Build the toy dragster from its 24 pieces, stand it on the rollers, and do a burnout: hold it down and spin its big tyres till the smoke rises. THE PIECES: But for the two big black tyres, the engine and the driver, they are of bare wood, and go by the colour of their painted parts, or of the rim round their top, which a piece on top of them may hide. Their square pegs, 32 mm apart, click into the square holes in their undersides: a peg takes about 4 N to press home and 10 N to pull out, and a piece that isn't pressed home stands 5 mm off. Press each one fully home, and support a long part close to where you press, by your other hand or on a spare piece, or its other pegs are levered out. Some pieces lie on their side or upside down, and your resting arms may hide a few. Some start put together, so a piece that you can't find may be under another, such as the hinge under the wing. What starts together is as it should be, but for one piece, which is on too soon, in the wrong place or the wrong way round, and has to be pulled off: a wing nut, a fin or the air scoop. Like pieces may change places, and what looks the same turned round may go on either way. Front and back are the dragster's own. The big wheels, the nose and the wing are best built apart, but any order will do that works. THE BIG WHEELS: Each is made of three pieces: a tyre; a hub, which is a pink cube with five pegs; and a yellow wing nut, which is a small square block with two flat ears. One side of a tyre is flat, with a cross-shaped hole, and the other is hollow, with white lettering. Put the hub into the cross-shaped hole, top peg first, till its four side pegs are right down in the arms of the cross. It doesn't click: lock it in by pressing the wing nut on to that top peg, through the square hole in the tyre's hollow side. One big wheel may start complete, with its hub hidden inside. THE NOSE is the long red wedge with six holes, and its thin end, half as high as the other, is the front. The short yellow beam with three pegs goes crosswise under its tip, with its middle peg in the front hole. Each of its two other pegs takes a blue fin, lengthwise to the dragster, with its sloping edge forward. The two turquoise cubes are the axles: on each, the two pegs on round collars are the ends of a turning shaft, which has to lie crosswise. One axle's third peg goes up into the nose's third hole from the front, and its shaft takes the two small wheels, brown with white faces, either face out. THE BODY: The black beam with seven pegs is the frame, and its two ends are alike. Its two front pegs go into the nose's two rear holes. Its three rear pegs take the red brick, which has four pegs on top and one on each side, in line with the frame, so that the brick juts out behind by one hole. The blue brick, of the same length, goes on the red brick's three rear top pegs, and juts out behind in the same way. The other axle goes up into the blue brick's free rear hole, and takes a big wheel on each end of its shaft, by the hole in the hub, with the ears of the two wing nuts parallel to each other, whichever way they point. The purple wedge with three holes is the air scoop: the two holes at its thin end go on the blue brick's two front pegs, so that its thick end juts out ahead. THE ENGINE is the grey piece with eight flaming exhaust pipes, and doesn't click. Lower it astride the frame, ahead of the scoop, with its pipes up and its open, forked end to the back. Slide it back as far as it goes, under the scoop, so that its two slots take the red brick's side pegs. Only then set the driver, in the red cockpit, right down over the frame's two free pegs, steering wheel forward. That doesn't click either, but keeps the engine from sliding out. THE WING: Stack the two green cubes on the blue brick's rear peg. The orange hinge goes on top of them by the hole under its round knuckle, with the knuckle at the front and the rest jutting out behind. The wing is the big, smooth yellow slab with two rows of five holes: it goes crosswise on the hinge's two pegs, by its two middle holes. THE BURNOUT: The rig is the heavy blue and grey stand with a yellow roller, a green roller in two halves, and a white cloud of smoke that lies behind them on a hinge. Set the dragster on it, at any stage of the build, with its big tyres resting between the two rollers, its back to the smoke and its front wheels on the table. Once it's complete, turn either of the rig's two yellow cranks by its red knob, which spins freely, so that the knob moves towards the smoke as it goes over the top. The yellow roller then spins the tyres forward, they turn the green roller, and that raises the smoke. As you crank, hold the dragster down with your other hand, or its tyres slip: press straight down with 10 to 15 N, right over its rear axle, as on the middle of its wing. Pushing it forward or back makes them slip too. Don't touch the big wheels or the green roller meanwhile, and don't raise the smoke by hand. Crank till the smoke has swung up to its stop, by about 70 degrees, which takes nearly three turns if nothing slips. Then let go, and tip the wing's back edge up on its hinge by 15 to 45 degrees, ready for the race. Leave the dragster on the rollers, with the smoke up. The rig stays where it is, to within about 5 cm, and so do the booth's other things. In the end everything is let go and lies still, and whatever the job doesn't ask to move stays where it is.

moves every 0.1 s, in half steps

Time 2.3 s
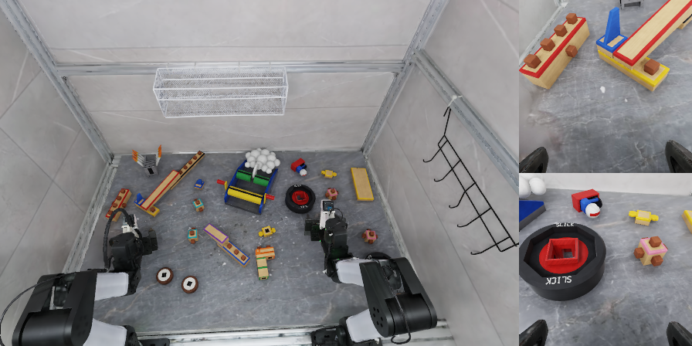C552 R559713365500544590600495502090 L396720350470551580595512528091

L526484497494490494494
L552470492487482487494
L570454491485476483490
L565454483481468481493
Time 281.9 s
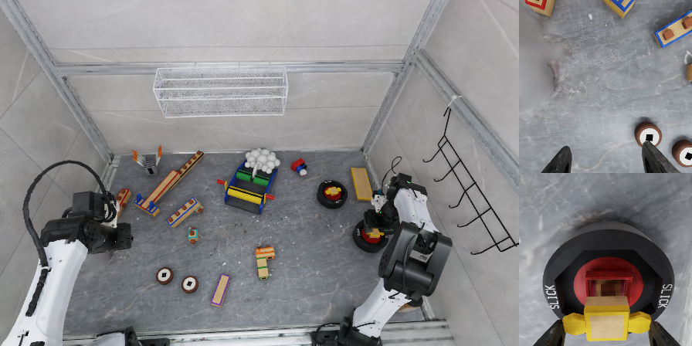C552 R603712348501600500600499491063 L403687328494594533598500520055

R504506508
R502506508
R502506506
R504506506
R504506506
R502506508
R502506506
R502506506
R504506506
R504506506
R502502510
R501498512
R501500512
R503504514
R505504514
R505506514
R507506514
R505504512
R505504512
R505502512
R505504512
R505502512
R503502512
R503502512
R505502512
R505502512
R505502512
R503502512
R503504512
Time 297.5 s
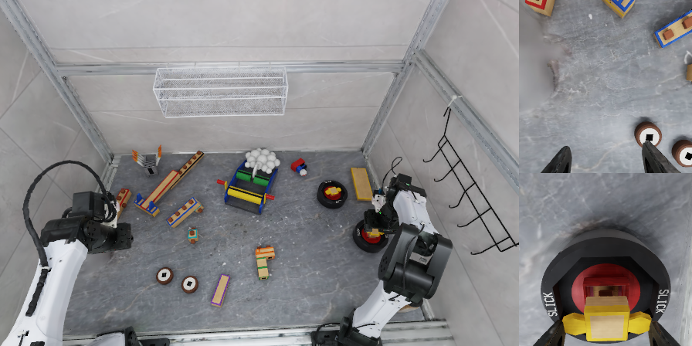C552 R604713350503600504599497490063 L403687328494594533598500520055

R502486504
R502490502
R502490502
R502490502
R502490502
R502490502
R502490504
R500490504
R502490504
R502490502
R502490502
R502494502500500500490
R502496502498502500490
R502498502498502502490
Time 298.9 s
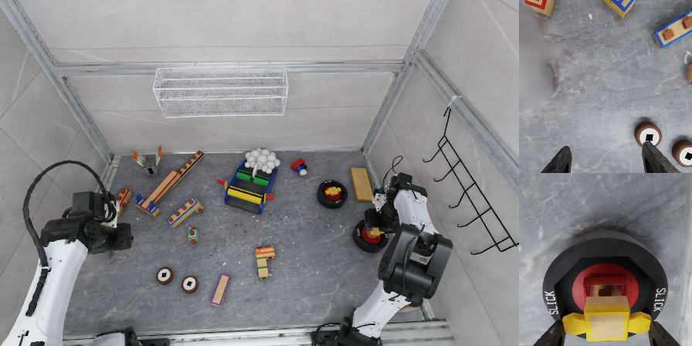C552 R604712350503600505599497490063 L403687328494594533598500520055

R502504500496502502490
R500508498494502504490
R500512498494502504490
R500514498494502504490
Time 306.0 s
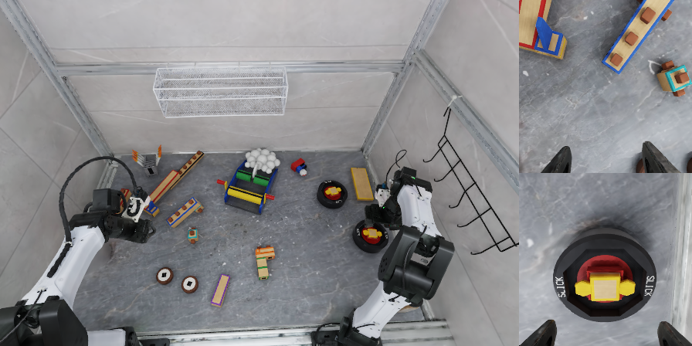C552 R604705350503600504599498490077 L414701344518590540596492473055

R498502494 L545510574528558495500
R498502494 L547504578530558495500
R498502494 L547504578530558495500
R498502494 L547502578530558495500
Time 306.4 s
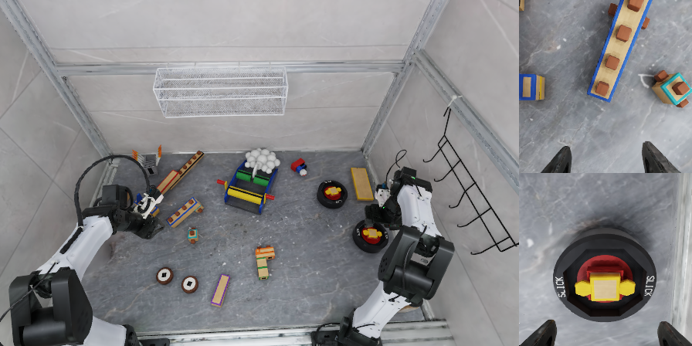C552 R604705350503600504599498490077 L418707352530587539586493450055

R498502494 L539506568526552497500
R498502496 L531510557520548499500
L522510545516540501500
L518508537512534501500
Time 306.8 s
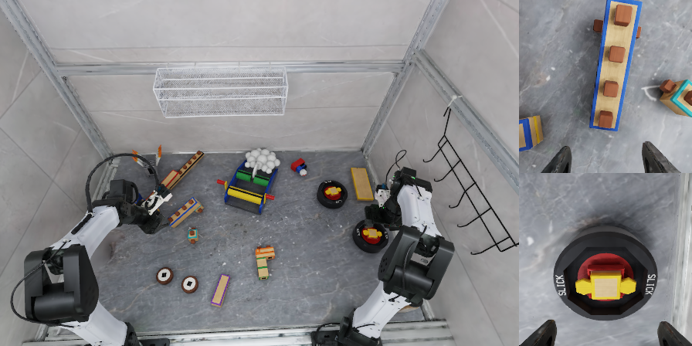C552 R604705350502600503599498490077 L421712359537586536575495434055

L521506531510528498500
L521504527510522498500
L521502521508518496500
L521500519508514496500
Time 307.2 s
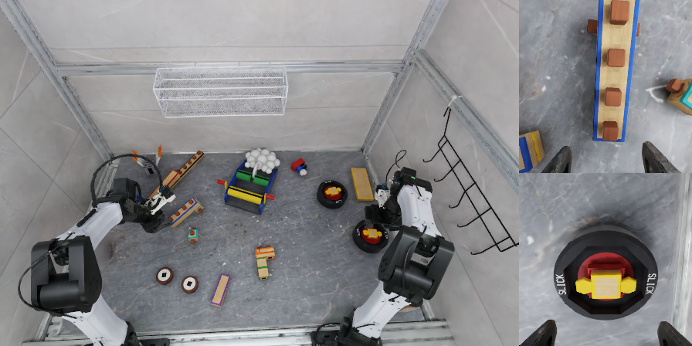C552 R604705350502600503599498490077 L421715361539586534570497428055

L523500521508510494500
L523500523508508494500
L523500523508508494500
L523502521508506494500
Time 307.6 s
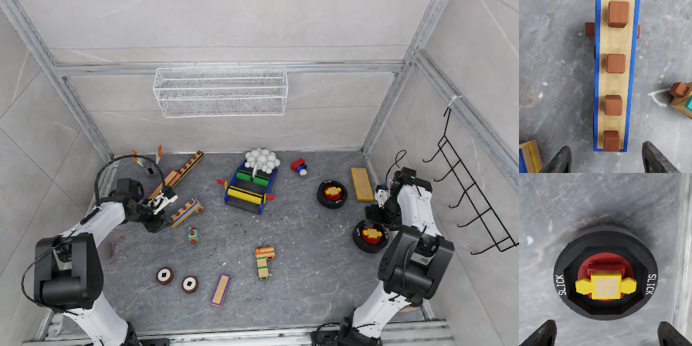C552 R604706350502600503599498490077 L423716362539586534568497427055

L519500517506506494500
L517496515506506494500
L516496511504504494500
L516494509504504494500
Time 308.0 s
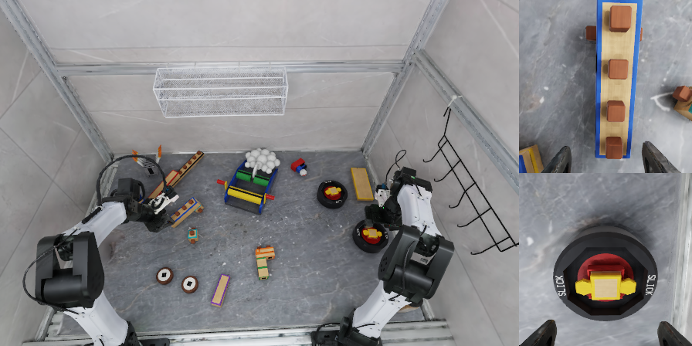C552 R604706350502600503599498490077 L423717363539585535568498427055

L516494509504504494500
L516494509504504494500
L516496507502504494500
L516496507502504494500
L516496507502504494500
L516496507502504494500
L516496507502504494500
L516496507502504494500
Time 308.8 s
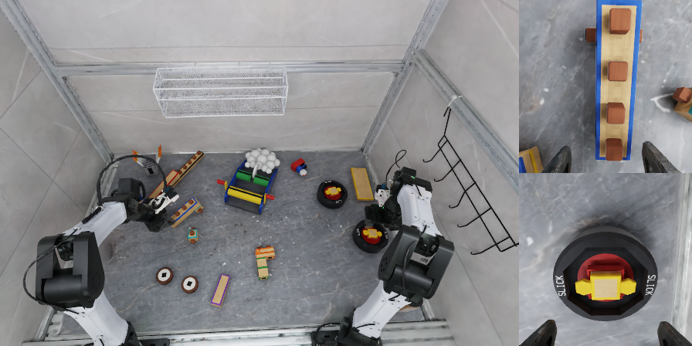C552 R604706350502600503599498490077 L424717363540585535568498426055

L514494507502504494500
L508494506
L504492508
L502492508
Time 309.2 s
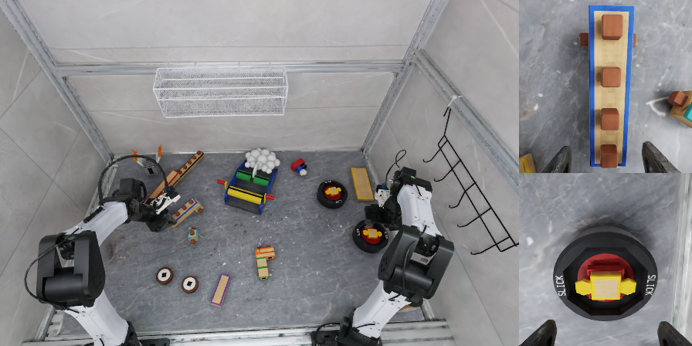C552 R604706350502600503599498490077 L425717363542584534567497426055

L502492508
L500494506
L500494506
L500494506
L500496504
L500496504
L500496504
L500496504
L500496504
L500496504
L500496504
hold
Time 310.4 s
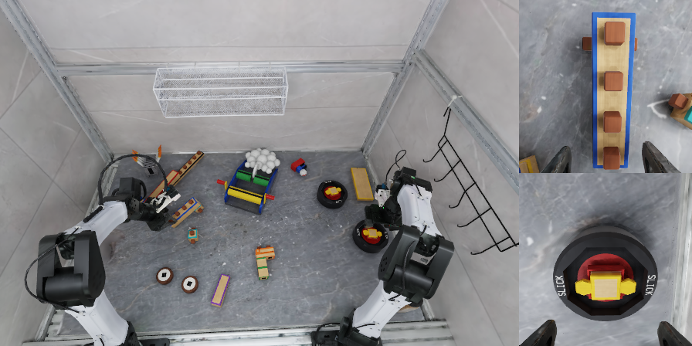C552 R604706350502600503599498490077 L425716364542584535567497425055

hold
hold
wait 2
L508510502
L516518507502500502500
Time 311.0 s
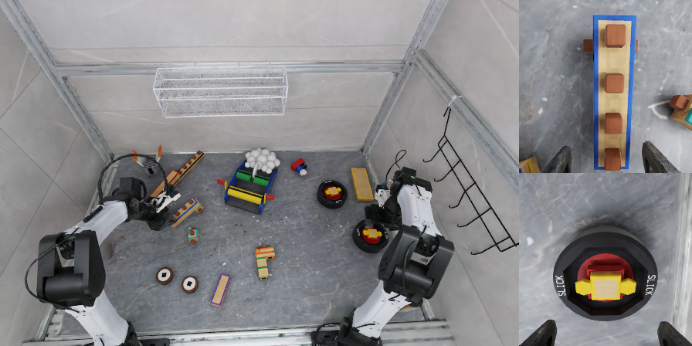C552 R604706350502600503599498490077 L425716365543583535566498425055

L524526511
L524530509500502502500
L512528503
L504528500
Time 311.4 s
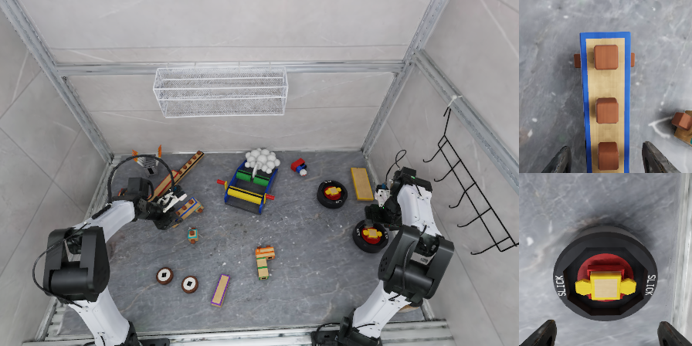C552 R604706350502600503599498490077 L430719367544583535564498423055

L500524500
L502524500
L504528498
L502528498496496504500
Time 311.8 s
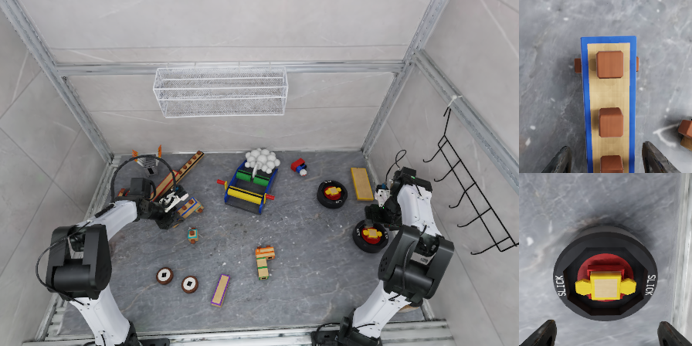C552 R604706350502600503599498490077 L431721368544582535564499423055

L502528498496496504500
L498526496496496504500
L496520496498496504500
L494516494498496506500
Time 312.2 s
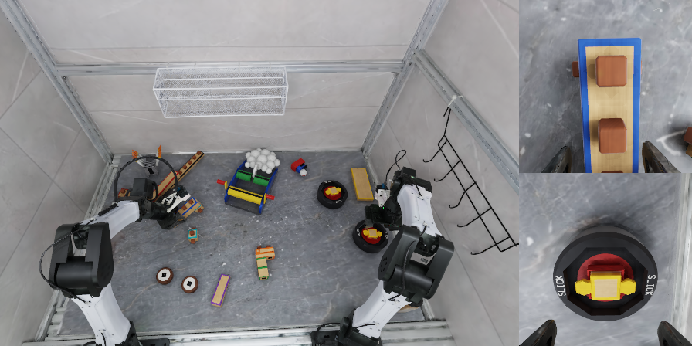C552 R604706350502600503599498490077 L432722369544582536564499423055

L494516492498496506500
L494516490496496506500
L492516490496496506500
L490516490496496506500
L490516490496496506500
L490516490496496506500
L490516490496496506500
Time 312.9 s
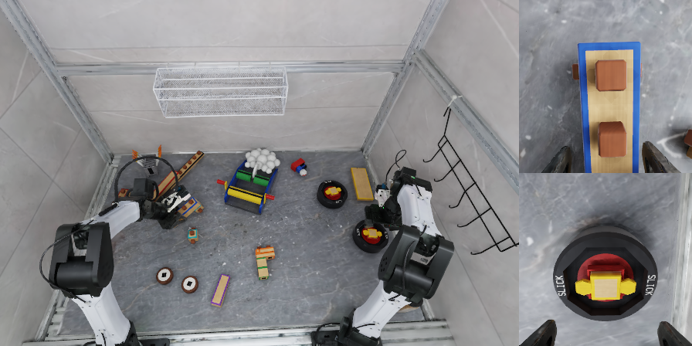C552 R604706350502600503599498490077 L432723369544582536564499423055

L490516490496496506500
L492514490496496504500
L494508494
L496502498
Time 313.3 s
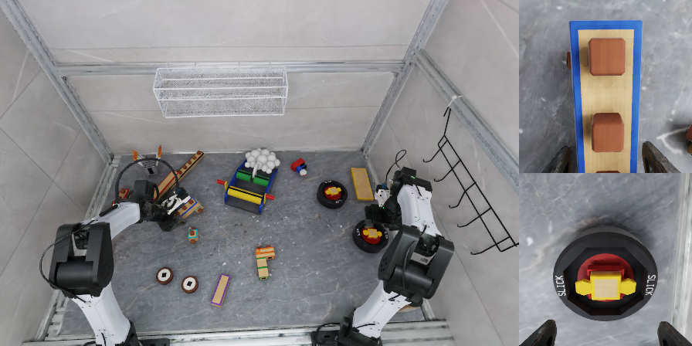C552 R604706350502600503599498490077 L431724368543583535565498424055

hold
hold
L498500500500498502460
L498500500500500502460
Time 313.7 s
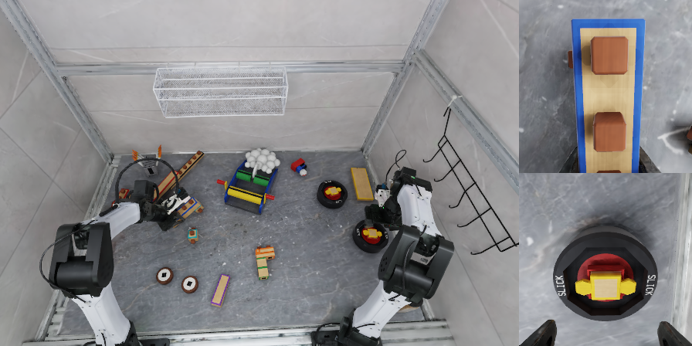C552 R604706350502600503599498490077 L431725368542584535565498424034

L500500500500500500465
L500498500500500500469
L500498500500500500469
L500500500500500500469
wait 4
R496502492498494502500 L500468500
R493502484498488502500 L502438500
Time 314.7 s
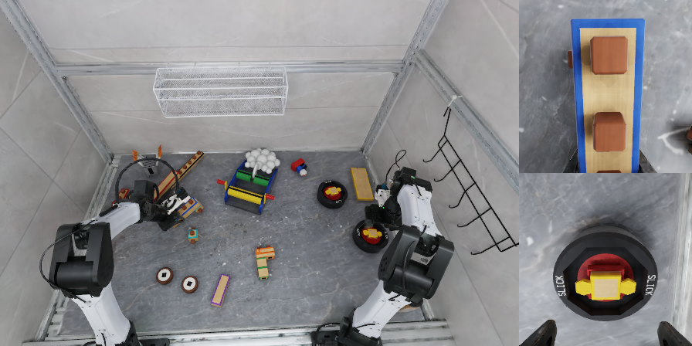C552 R604706350502600503599498490077 L431724367542584534565498424031

R489502477498484502500 L502416500502500498490
R483502469496476504500 L510392500512508499490
R480500461496472504500 L518376499520514497490
R474486449500462504496 L530394495526520495490
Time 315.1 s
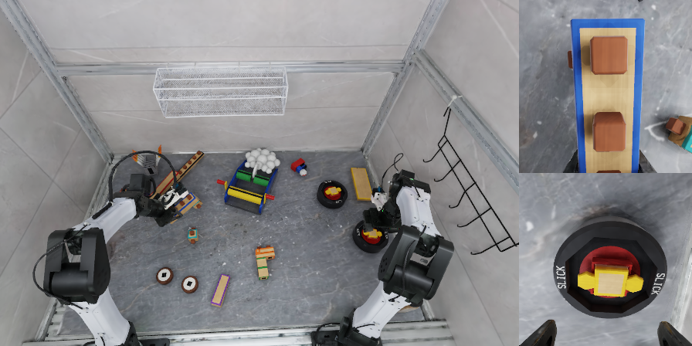C552 R602707347501600500600499500076 L431714367542583536565500424031

R467476438504452504500 L540416496530524493490
R463472434504446504494 L546438494532528491490
R463474436504444506500 L548448494534528492490
R464482444504442508495 L554442494544532492490
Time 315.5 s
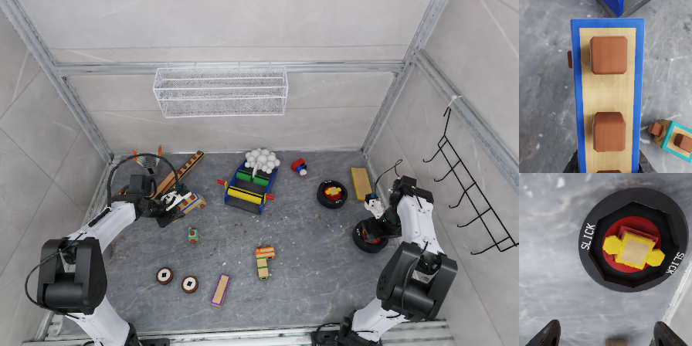C552 R598703339501600502597499524070 L436710365546580539557507418031

R466488448502442508500 L560428497554536492490
R470492457502442508495 L566416497560538493490
R474492465502442508500 L566412501562538493490
R479494477502442506495 L566414501564538493490
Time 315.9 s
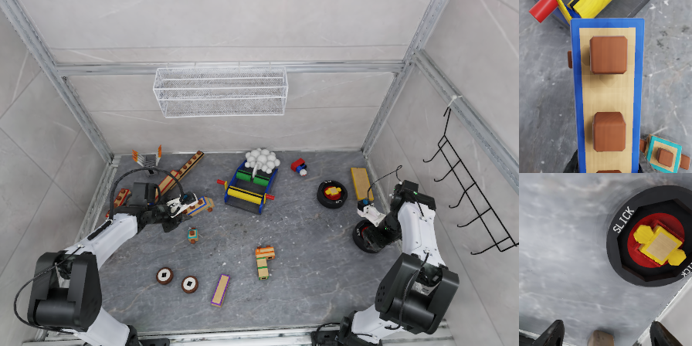C552 R596701334498600503588500548064 L444706362553571546545523413031

R485496483502440506500 L564418499564538493490
R488498489500440506495 L564420497564538493490
R490500494500440506500 L564418497564538493490
R496502502500442506500 L564418495566540493490
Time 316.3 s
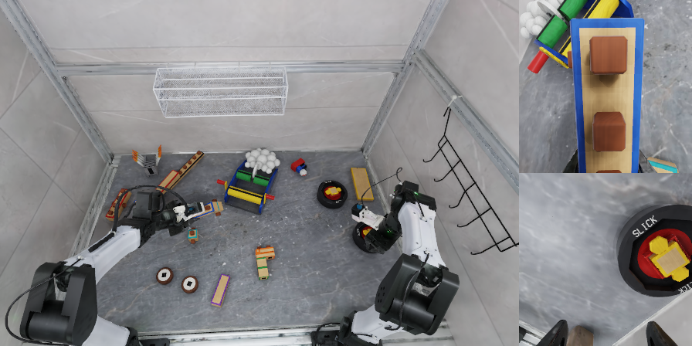C552 R595701334497600502571501570059 L452702359561561551531541414031

R500502510502442506500 L564418495566540493490
R505506522502442506500 L564420493566540493490
R507508528502440504500 L564422491566538493490
R510510539502440504500 L565432489564538493490
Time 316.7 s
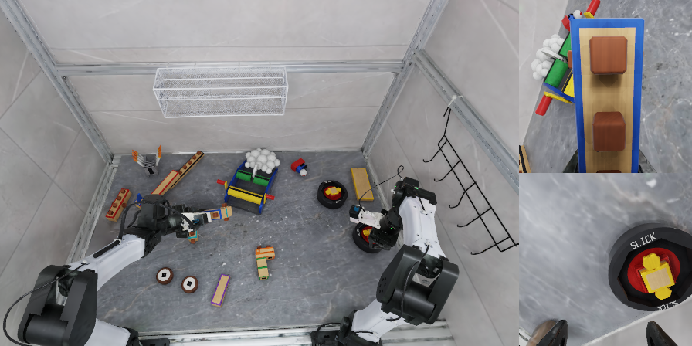C552 R597702338496600501550501587059 L460700356570549552518558421031

R512512545502440504500 L565440489564538493490
R516510547502446502500 L563440489564538491490
R518508545500450500500 L563442489564538491490
R518506539500458498500 L563448487562538493490
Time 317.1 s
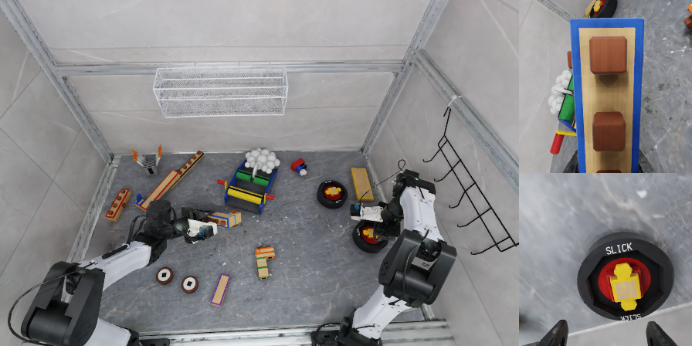C552 R601704347496600501528500596059 L468698354578537550507574433031

R519504531498464496500 L563448485564538493490
R515508519496472496500 L561448483564538493490
R513512513496476498500 L559450481564538493490
R506520502496482500500 L559452479564538493490
